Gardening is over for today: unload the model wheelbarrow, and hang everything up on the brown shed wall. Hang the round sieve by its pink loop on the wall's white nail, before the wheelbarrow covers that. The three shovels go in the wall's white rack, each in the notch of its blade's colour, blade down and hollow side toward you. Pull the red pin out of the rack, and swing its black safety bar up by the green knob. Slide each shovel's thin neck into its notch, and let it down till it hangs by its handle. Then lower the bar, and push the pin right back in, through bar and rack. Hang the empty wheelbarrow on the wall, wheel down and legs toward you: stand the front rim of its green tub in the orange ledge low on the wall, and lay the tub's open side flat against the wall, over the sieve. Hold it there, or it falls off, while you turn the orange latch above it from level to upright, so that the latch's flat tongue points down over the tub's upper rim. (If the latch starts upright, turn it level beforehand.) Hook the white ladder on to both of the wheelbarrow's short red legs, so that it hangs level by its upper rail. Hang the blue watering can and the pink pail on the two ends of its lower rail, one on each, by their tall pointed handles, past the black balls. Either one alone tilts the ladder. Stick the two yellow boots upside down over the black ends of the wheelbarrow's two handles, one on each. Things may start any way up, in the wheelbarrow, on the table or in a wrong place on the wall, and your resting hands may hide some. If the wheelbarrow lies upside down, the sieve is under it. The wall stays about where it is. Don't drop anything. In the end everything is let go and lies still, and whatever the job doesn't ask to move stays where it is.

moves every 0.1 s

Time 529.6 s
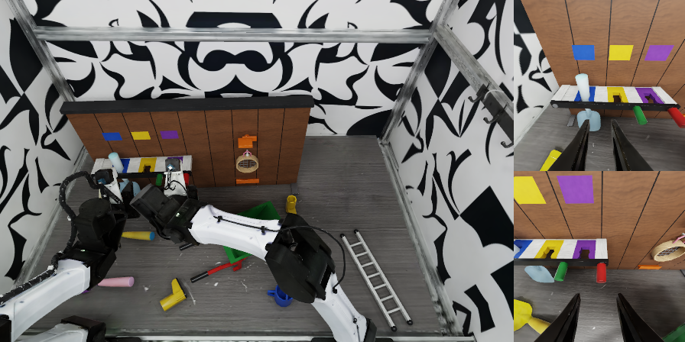C551 R448669380493548587600498509051 L414665377490519598599501510032

R501506509501501497500 L491492500502509523505
R499499503 L487494499501509526505
R499498503 L486493499501510528500
R499499502 L489494499501510528500
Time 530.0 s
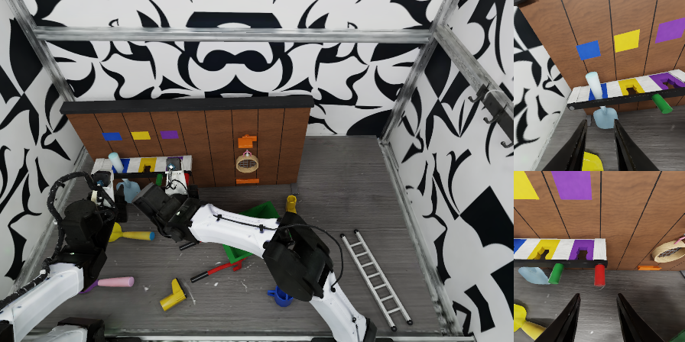C551 R449670381493548588600497509051 L406667375488521597597524507038

R500499502 L493494499502510525500
L497492500502510522500
L502490502504509516500
R501502501 L502488503505509513506
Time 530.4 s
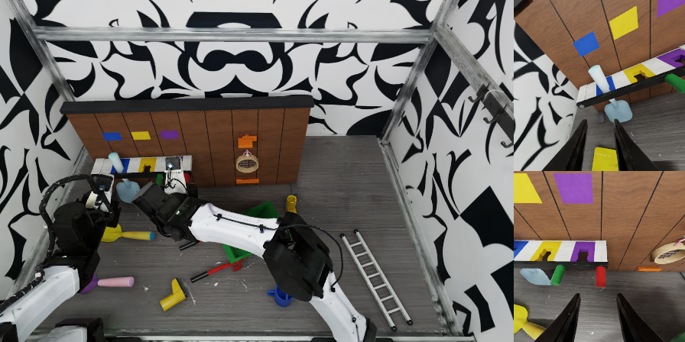C551 R448669381493547588600498509051 L402669374489523597591542501039

R501503501 L502488503505508512506
R501502501 L499488502505507512500
L500487502505507512500
L499488502505507512500
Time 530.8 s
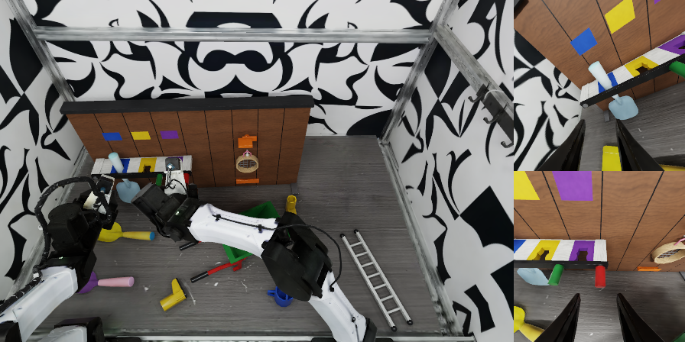C551 R448670382494547588600497509051 L399670373489523597586551498044

L501487503505506510500
L504488503505506507500
L506487504506506505500
L506487504506505503500
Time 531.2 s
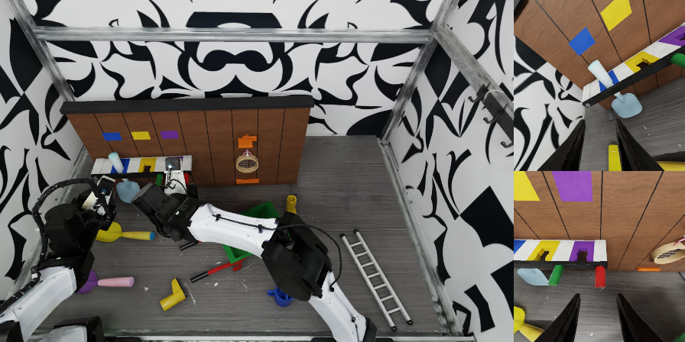C551 R448670382494547588600497509051 L398670373490523597583556495044

L506487504506504502500
L506487504506504502500
L505487504506503502500
L504488503505503501500
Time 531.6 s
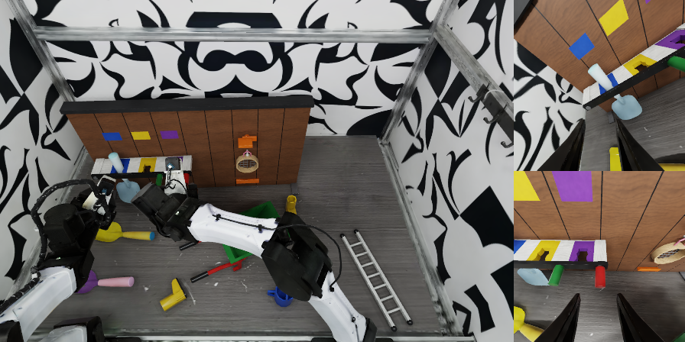C551 R448670382494547588600497509051 L399669374492521597582557495044

L503491502504502501500
L501495502
L500497501
hold
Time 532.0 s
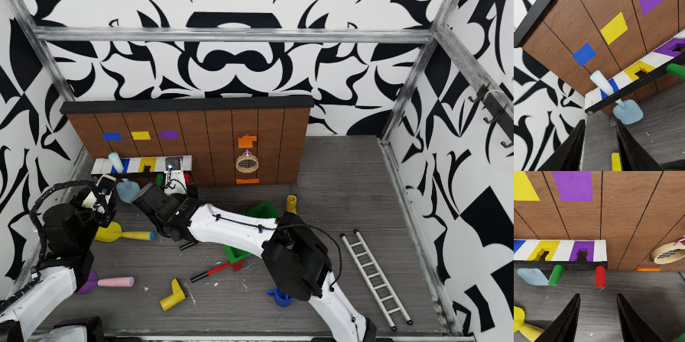C551 R448670382494547588600497509051 L400667374493518598582558495044

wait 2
R500505507
R500509513499501500500
R500511518
R500513518
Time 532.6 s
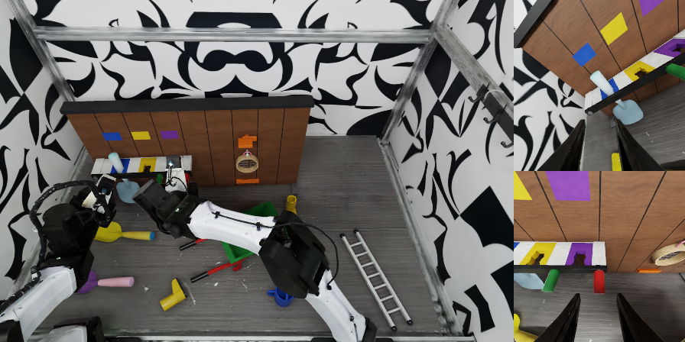C551 R449671385496547588600496507051 L400667374494518598582558495044

R499512515
R496509511
R494506510
R494506509
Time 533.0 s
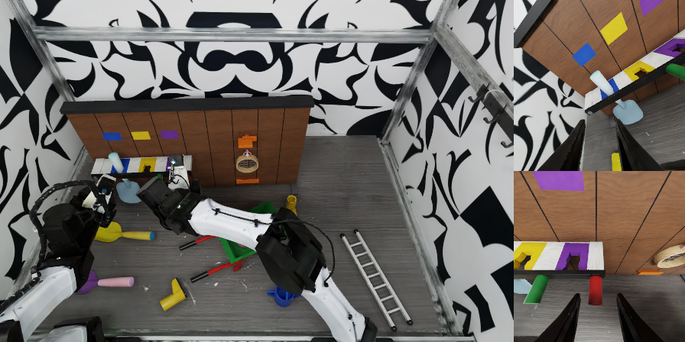C551 R449674388497548588600494506051 L400667374493518598582558495044

R495506510
R495507511
R496506508
R496504506
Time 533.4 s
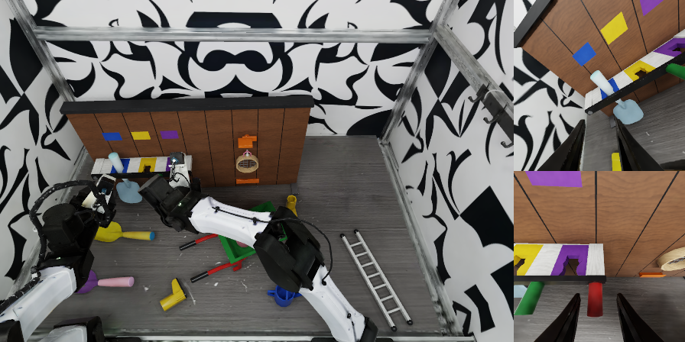C551 R449675391497548588600494506051 L400667374493518598582558495044

R495503503
R495502502
R495503502
R495503502
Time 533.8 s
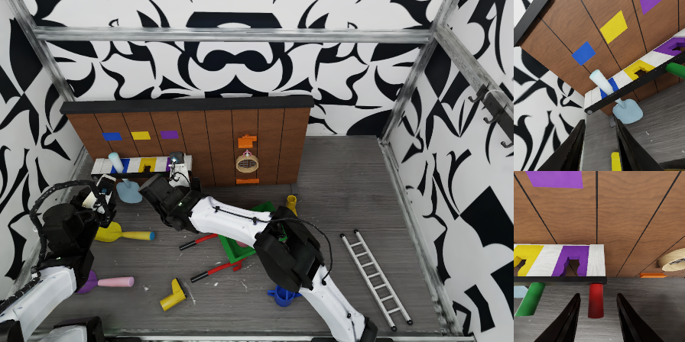C551 R449675391496548588600495507051 L400667374493518598582557495044

R496503502
R498502502
hold
hold
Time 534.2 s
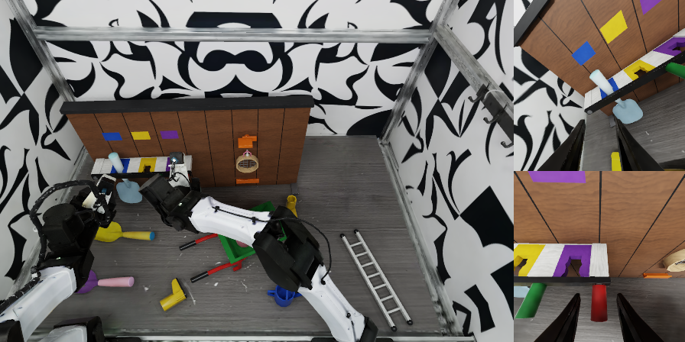C551 R448676391495548588600496508051 L400667374493518598582557495044

hold
hold
R501500499500501500460
R501500499500501500460
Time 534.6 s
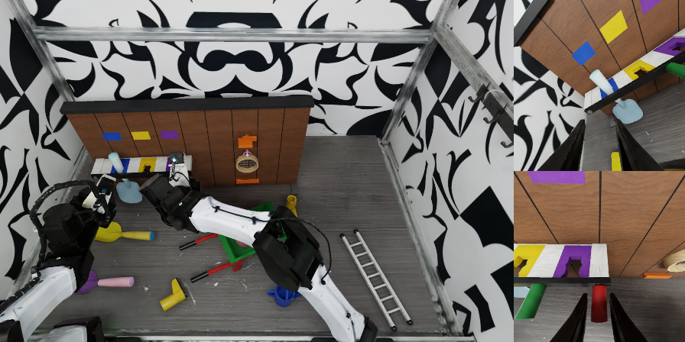C551 R448676391495548588600497508024 L400667374493518598582557495044

R501500499500501500477
R501500499500501500493
R500500499500501500493
R500500499500501500493
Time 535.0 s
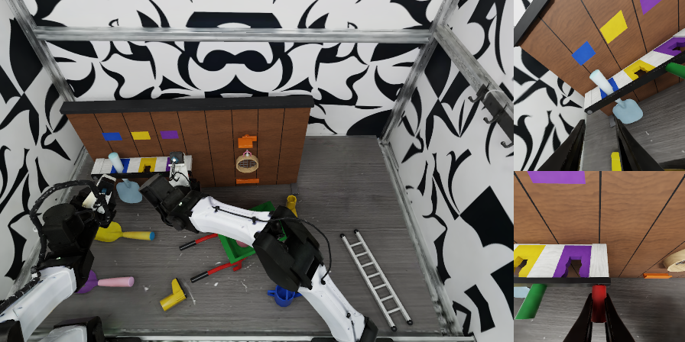C551 R448676391495548588600497508016 L400667374493518598582557495044

hold
hold
hold
hold
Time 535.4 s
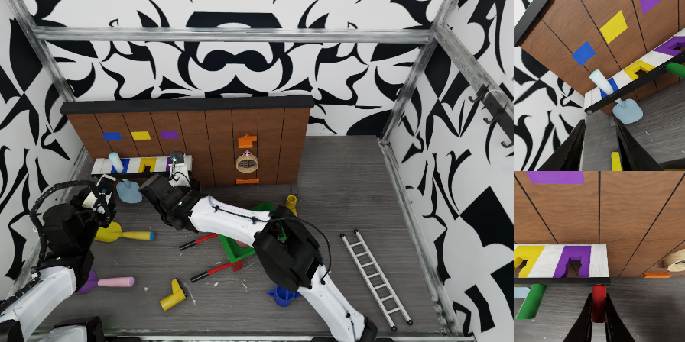C551 R448676391495548587600497507016 L400667374493518598582557495044

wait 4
R502500495
R502500489
R503500484
R504500479
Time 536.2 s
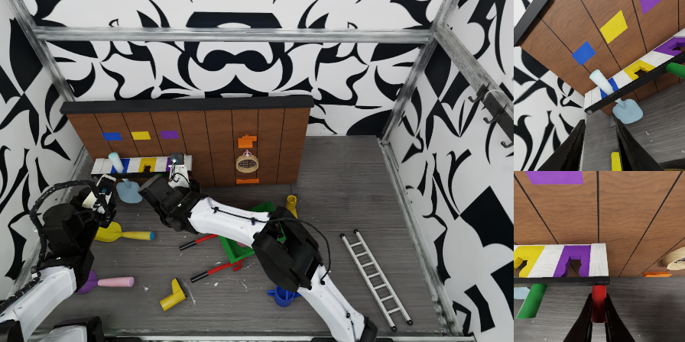C551 R448676391496547588600498506016 L400667374493518598582557495044

R505500473 L514503499502500507500
R506500469498498498490 L527507497503501515500
R516493466497498498490 L537512494504501522500
R526487466497498499490 L535514492505500525500
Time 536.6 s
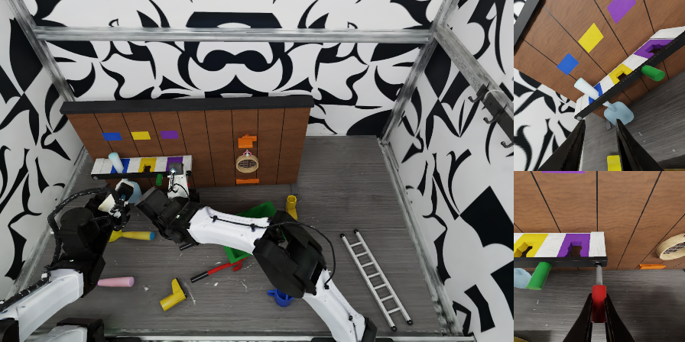C551 R450678383497548588600495506017 L410671373497517598573568491044

R524484474 L518507493505497520500
R528471483 L511499495507495517500
R531465489500500504490 L512495495508496516500
R539466489 L517500494507497517500
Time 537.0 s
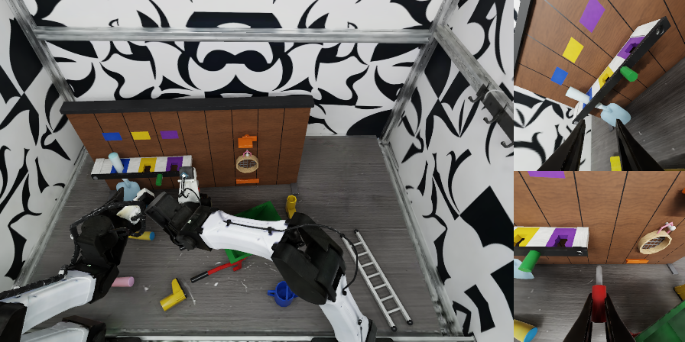C551 R459673377498549587600494506017 L417673373494513599560580493044

R530471491499499503490 L513502494505498514500
R533473493 L511500494506497514500
R535477493498499501490 L513498493507497514500
R541478490497498500490 L520502492506499515500
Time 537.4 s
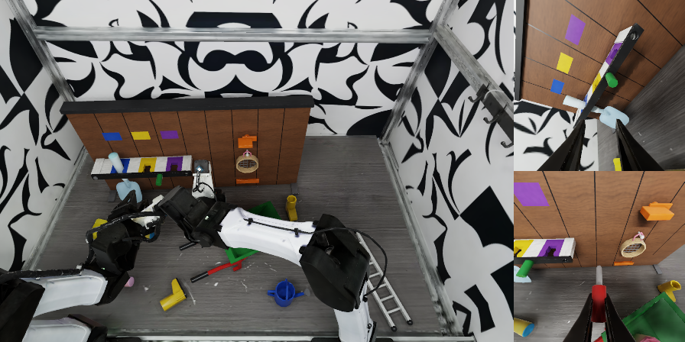C551 R469665376499548588600496503017 L423676372494509599547588494044

R532480491497497500490 L514501493505499512500
R532478491497497501490 L511498494506498512500
R531480491497497500490 L512497494507498512500
R534483490496496499490 L516500493506499513500
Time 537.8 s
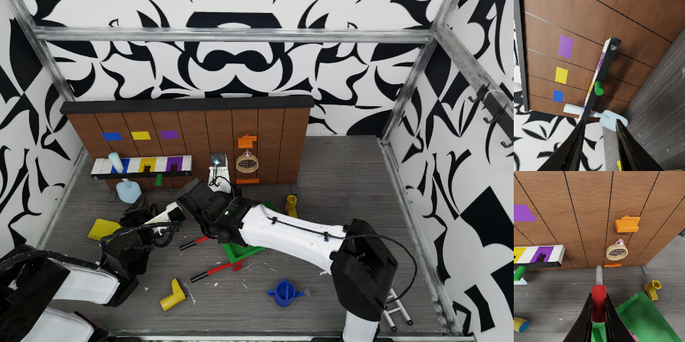C551 R479658375500548588600497502017 L429678371494506600534594496044

R532484490496496500490 L514500494505499512500
R521489491497496500490 L506494495506498508500
R511496491497496499490 L502491503505498504500
R504502492497496499490 L500492509505498502500
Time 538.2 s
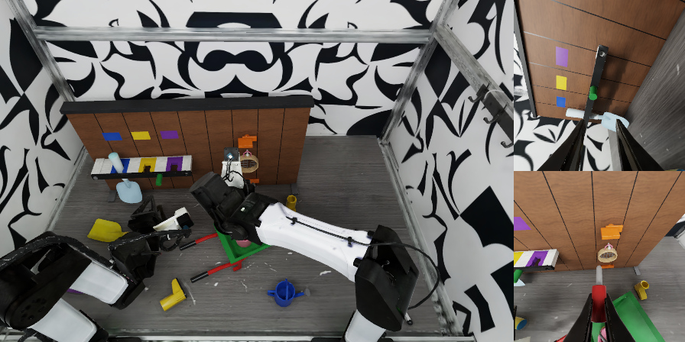C551 R485654375500548588600498501017 L432679371494503600525597498044

R503504493497496499490 L501493512504499501500
R502503493497496499490 L501495511
R502503493497496500490 L500495509
R502501494498496500490 L502496509
